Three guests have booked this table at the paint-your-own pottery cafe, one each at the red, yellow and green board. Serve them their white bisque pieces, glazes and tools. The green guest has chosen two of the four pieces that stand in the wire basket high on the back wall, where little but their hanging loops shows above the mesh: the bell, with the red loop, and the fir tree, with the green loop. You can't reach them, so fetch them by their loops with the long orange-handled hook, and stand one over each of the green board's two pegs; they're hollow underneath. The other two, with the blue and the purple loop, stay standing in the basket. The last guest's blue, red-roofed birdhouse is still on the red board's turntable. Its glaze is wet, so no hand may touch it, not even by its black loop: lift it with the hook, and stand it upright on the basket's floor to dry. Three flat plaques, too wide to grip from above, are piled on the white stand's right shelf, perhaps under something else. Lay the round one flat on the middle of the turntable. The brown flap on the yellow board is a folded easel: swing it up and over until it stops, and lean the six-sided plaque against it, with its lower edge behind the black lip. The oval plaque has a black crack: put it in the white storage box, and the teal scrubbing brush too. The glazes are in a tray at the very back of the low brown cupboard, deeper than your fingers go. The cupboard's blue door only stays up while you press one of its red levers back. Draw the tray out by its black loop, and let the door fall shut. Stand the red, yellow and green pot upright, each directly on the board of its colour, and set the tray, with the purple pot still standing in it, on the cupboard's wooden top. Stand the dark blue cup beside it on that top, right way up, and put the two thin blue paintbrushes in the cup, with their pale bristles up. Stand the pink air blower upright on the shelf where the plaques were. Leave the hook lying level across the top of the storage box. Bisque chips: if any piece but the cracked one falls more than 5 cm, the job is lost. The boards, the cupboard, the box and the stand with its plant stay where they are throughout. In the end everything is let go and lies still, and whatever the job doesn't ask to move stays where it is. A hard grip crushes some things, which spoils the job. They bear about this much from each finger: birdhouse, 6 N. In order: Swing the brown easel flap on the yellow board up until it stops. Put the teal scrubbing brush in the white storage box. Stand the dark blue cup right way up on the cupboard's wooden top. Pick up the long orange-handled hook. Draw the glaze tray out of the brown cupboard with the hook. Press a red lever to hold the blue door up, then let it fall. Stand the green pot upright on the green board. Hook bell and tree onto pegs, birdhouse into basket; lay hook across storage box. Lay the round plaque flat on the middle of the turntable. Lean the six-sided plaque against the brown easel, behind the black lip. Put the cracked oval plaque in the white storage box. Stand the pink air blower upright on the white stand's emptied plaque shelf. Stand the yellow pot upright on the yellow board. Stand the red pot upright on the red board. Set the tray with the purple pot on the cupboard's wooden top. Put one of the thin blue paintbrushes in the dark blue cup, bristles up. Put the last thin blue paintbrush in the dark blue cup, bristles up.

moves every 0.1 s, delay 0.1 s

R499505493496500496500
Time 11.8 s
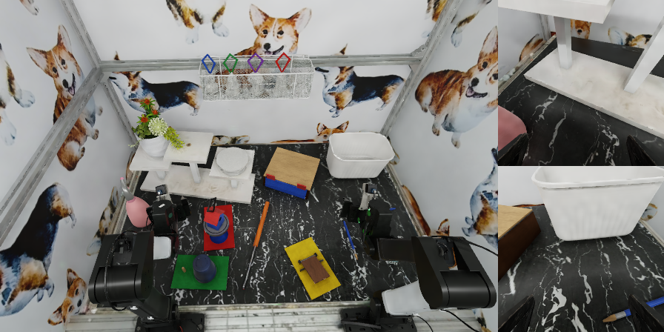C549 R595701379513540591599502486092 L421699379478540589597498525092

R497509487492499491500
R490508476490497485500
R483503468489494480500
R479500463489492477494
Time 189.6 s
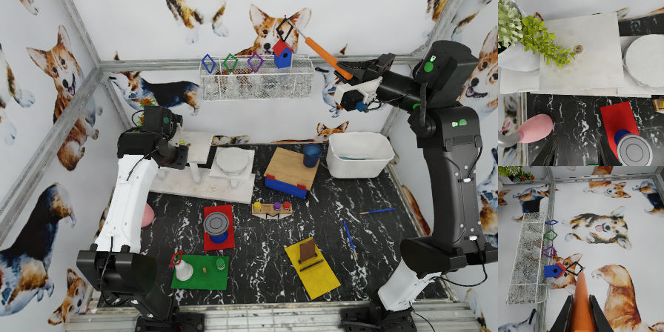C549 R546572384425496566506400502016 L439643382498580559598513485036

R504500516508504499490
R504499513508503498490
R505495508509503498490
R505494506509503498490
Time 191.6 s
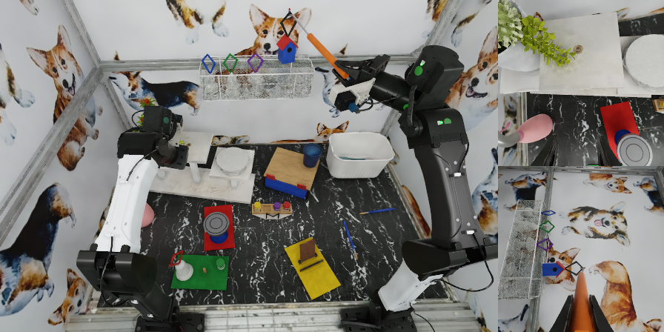C549 R547574390428493569504400495016 L439643382498580559598513485036

R499505503
R499503502
R500502501
R500502501
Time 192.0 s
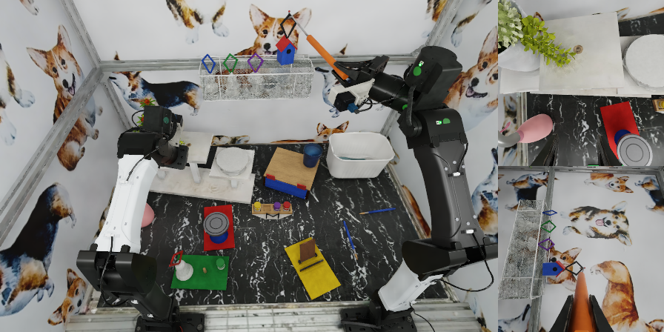C549 R547575391428494569504400495016 L439643382498580559598513485036

R500502501
R500502501
R499502501
R499507501
R500512501
R499522500498500499490
R500523497498500499490
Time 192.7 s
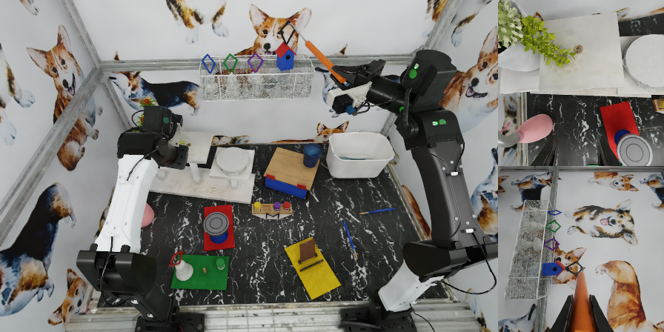C549 R547580392428497569503400500016 L439643382498580559598513485036

R500519494500500499490
R500516493501500499490
R499512493503499499490
R499509494504499499490
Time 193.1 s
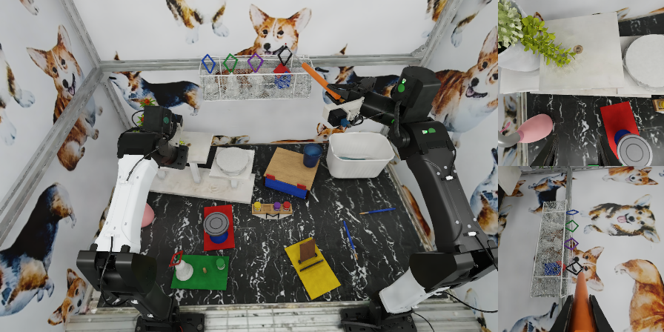C549 R547592392428504569502400508016 L439643382498580559598513485036

R499505495505499500490
R499503495506499500490
R499507495505500500490
R499510497504500500490
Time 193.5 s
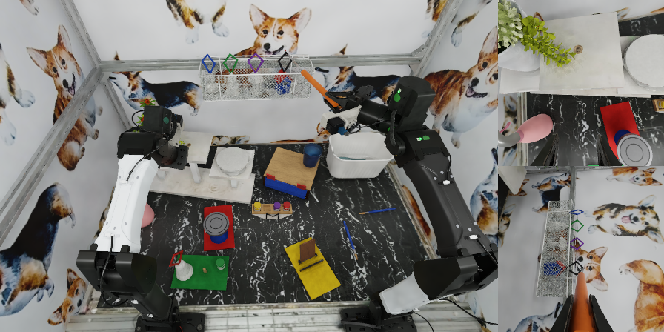C549 R547597392428504569501400507016 L439643382498580559598513485036

R499507497
R499506498
R499505498
R499506497501499500490
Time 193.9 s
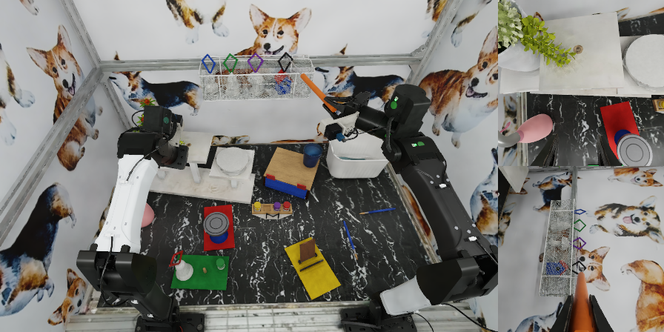C549 R547601392428503569501400505016 L439643382498580559598513485036

R499505498
R498505497
R498507497499499500490
R498509497
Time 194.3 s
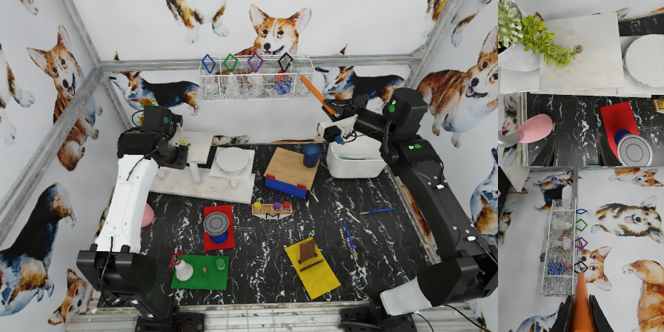C549 R547603393428503569501400505016 L439643382498580559598513485036

R499506496
R499503496
R499500496
R498499495
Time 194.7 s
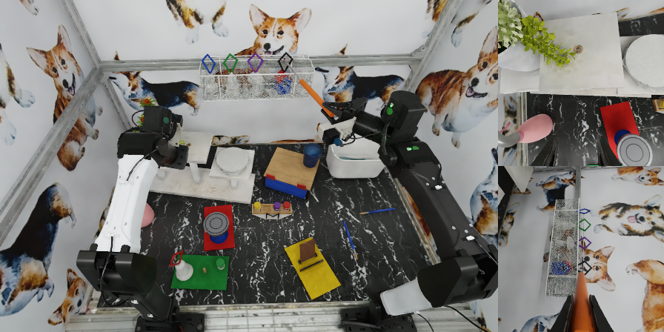C549 R547605393428503569501400506016 L439643382498580559598513485036

R498499495
R499500496
R499500497
R499501498
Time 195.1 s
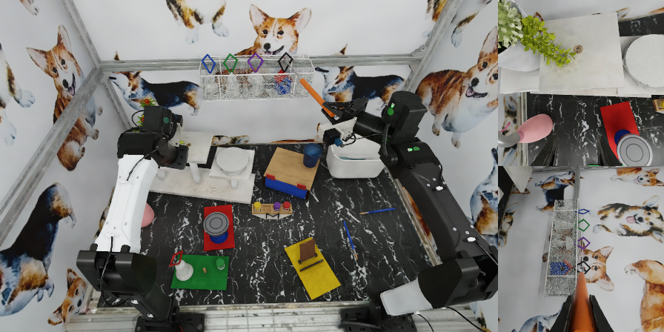C549 R547604392428503569501400505016 L439643382498580559598513485036

R499502499
hold
hold
hold
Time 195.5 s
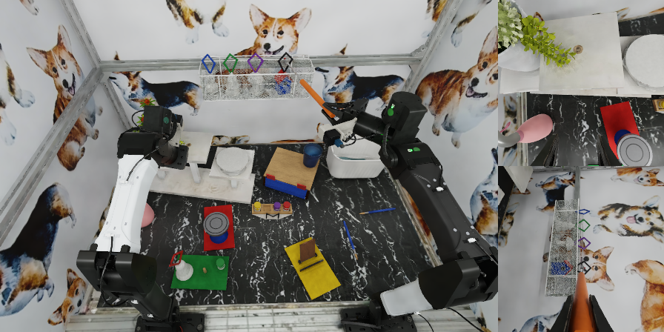C549 R547605392428503569501400506016 L439643382498580559598513485036

hold
R500501495499500500490
R500502490498500500490
R502502484
R504503481
R506499478501500500490
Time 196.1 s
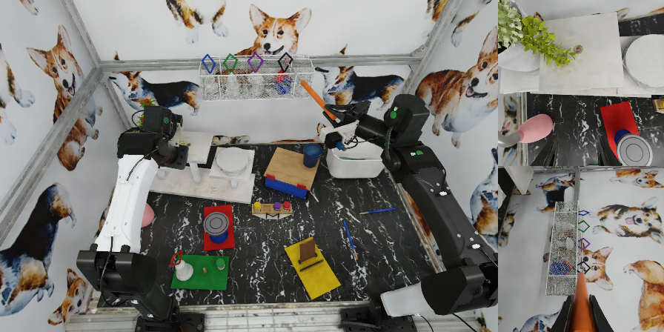C549 R548604388428502569501400505016 L439643382498580559598513485036

R507494477505502500490
R493492479507501501490
R480489482510501501490
R466493491509499502490
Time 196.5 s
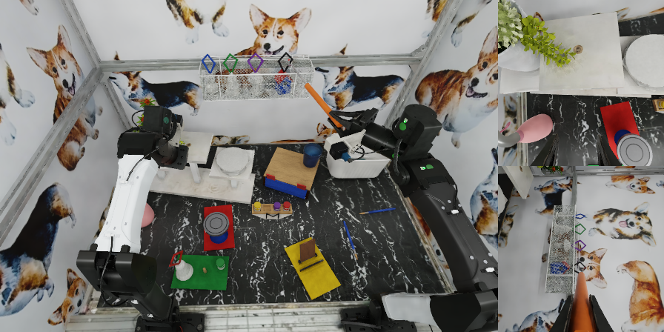C549 R547602379428498569502400499016 L439643382498580559598513485036

R459499500506499501490
R459502507504500501490
R471503511
R470507514501502500490
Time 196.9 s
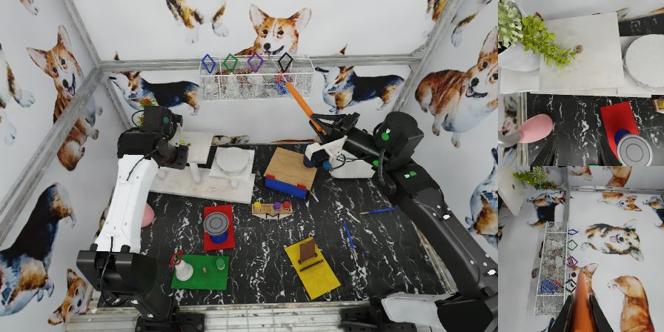C549 R534601376424493565504400494016 L439643382498580559598513485036

R467506515500501500490
R463504512
R464504513500499501490
R471501513500500501490
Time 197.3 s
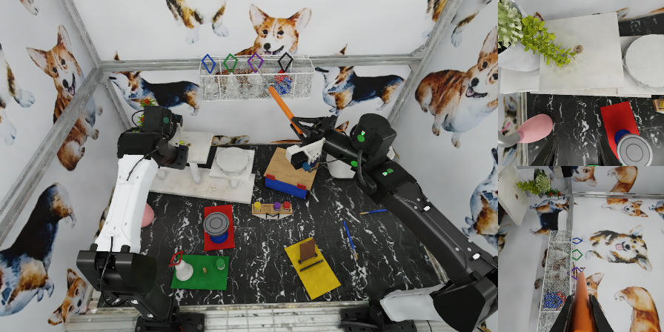C549 R523605378423496564503400496016 L439643382498580559598513485036

R477498512
R480499511500501501490
R483500510499501501490
R484500509498500501490
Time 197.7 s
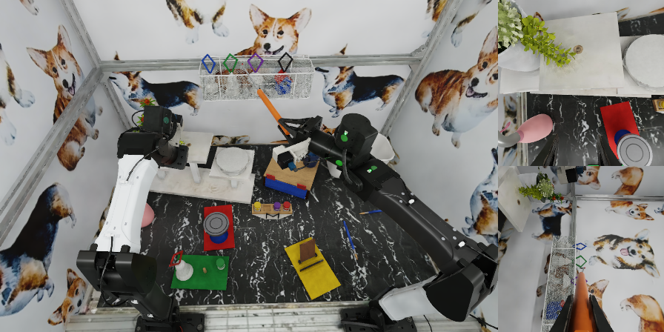C549 R516607380423497563502400498016 L439643382498580559598513485036

R486501509
R489500507
R490500507498500501490
R489499508
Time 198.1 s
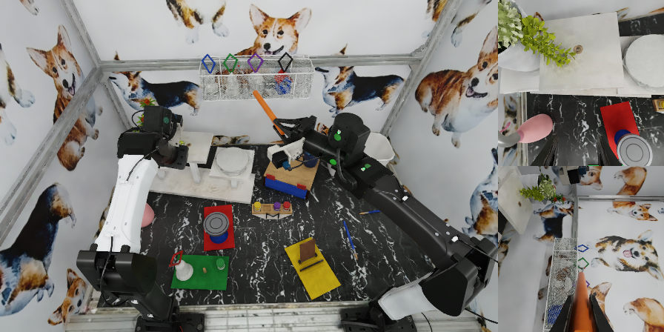C549 R514608381422498563502400499016 L439643382498580559598513485036

R487500509498499501490
R487502508
R489501508
R491500506
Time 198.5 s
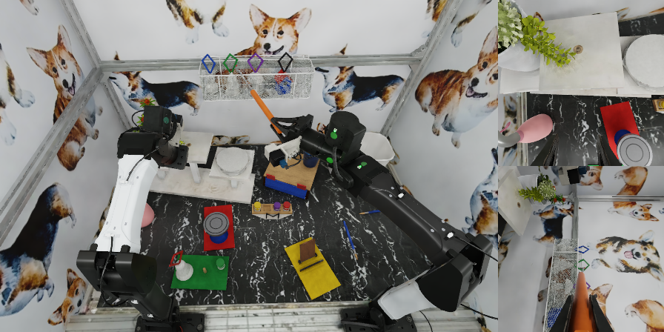C549 R512609382422498563502400500016 L439643382498580559598513485036

R492498505
R493499504
R493499505
R493500505
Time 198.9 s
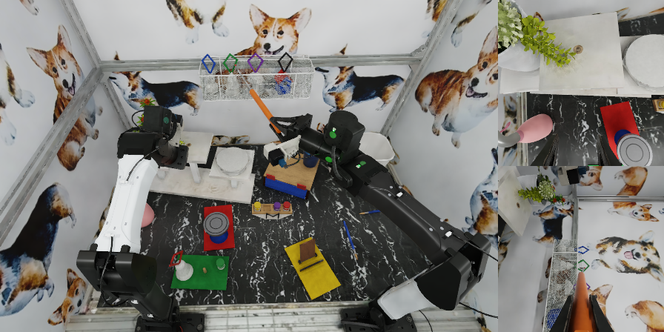C549 R512608382422498563502400499016 L439643382498580559598513485036

R493500505
R494502504
R497502502
hold
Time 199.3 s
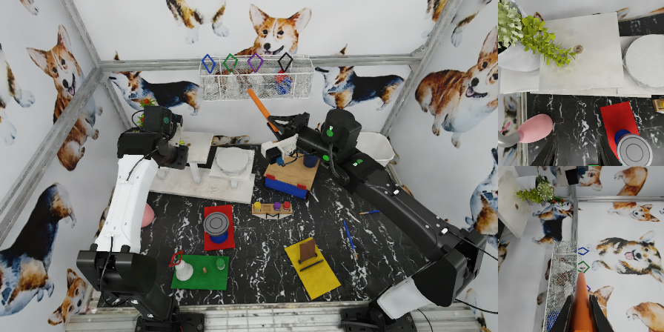C549 R510608384422498562503400500016 L439643382498580559598513485036

hold
hold
hold
hold
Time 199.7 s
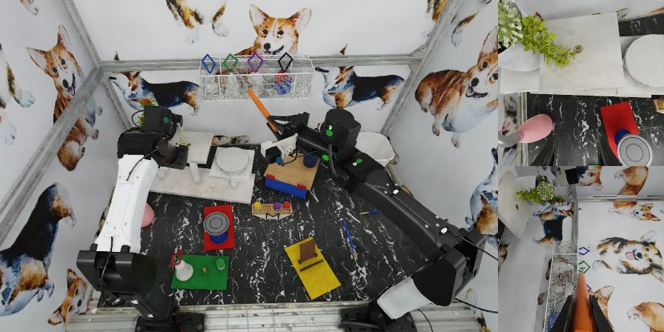C549 R510608384422498562503400501016 L439643382498580559598513485036

hold
R499501505
R499500509
R498502516499499500490
R498503520
R496504521499499499490
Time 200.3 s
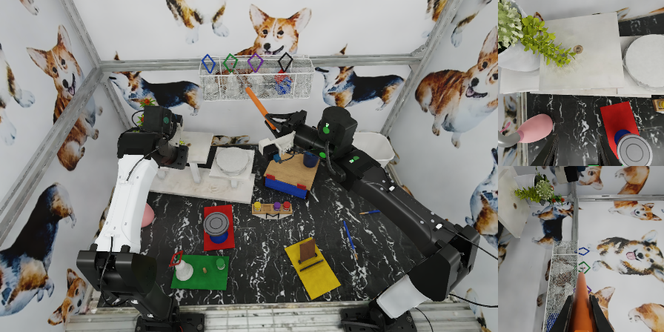C549 R508608386422498562503400501016 L439643382498580559598513485036

R496504521
R497501517498499498490
R498498514498500498490
R501490507
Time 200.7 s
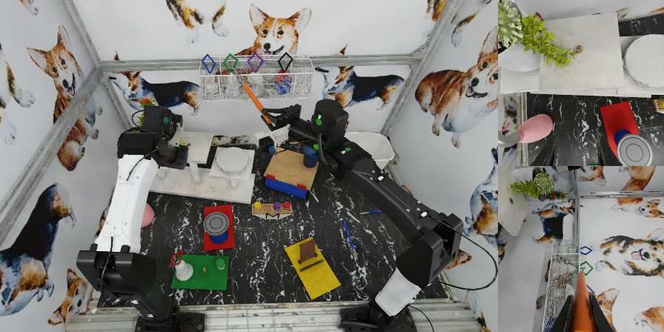C549 R506609393422500563502400502016 L439643382498580559598513485036

R503485502
R504481500
R504480500500500499490
R503482501502500500490
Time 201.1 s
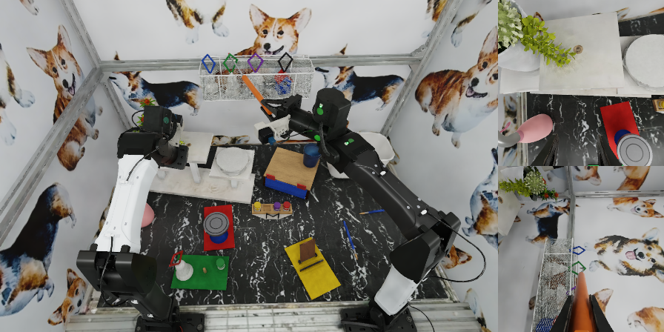C549 R506600393422499563503400501016 L439643382498580559598513485036

R503484501504500500490
R503477499507500502490
R504468497510500503490
R505460495513500504490
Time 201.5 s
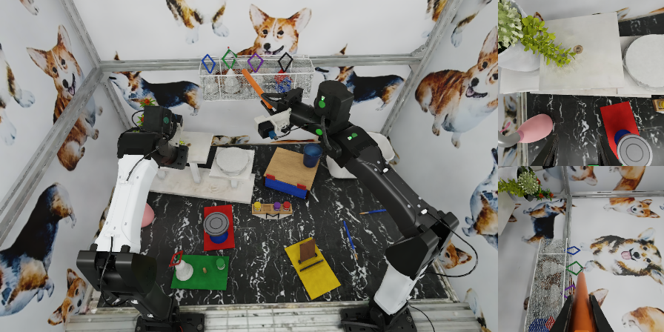C549 R506596393422497563504400500016 L439643382498580559598513485036

R505457495515500504490
R508457485513501504490
R509459476512501503490
R509467463509501502490
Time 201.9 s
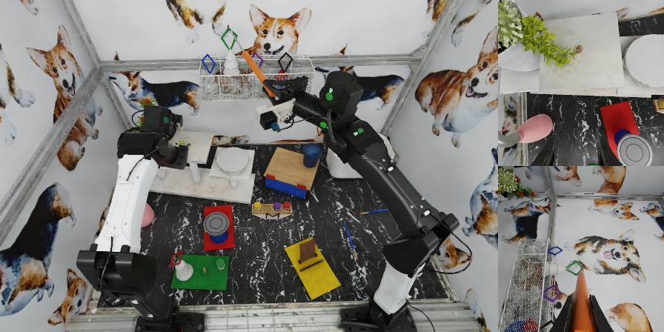C549 R507586392422489562507401492016 L439643382498580559598513485036

R511469451508501501490
R515469444508501502490
R516474444508502502490
R514484448507502502490
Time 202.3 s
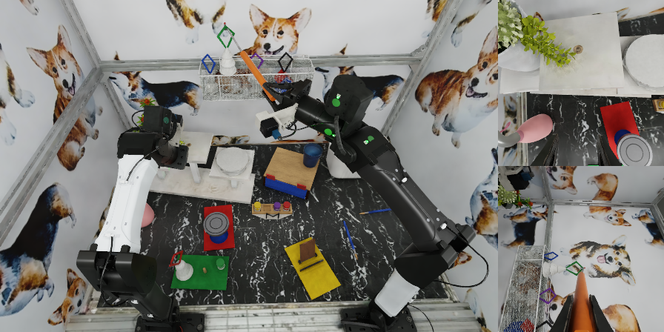C549 R507581379422488561508401491016 L439643382498580559598513485036

R511493453505502502490
R508501457505502502490
R508503458505503502490
R509502459506503503490
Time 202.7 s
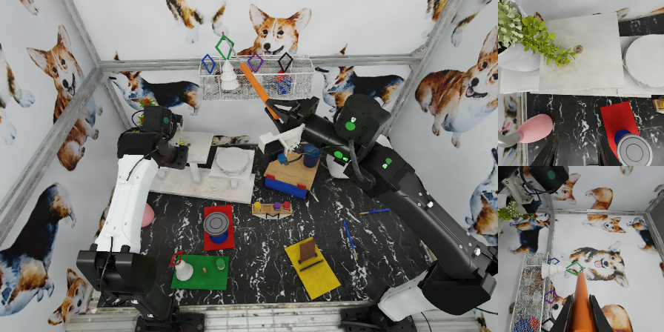C549 R507583363421489560507401492016 L439643382498580559598513485036

R510501459507503504490
R511500460508503505490
R511501461508502505490
R510503463507502506490
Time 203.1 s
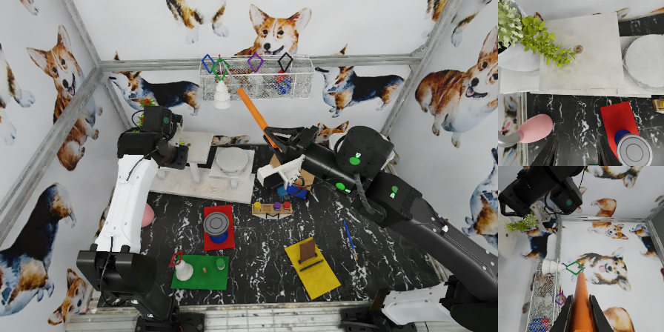C549 R506590349419491558506400492016 L439643382498580559598513485036

R511504464507502506490
R510506465506503506490
R510507466506503506490
R511507467506503507490
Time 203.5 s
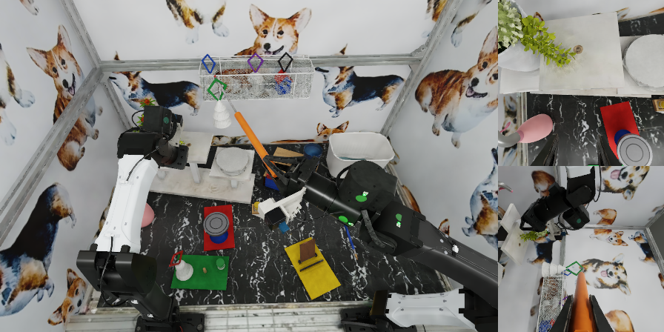C549 R505598336418490556506401492016 L439643382498580559598513485036

R511508469506502507490
R511508469505502507490
R511508469505502507490
R511508470504502507490
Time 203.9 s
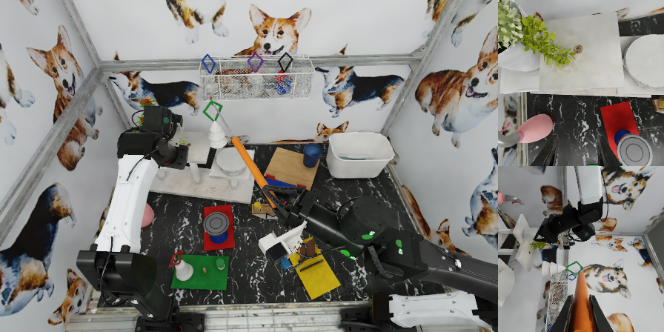C549 R504606323416490554507401491016 L439643382498580559598513485036

R511510471504502507490
R511511472503502508490
R511512473503501508490
R510512473502501508490
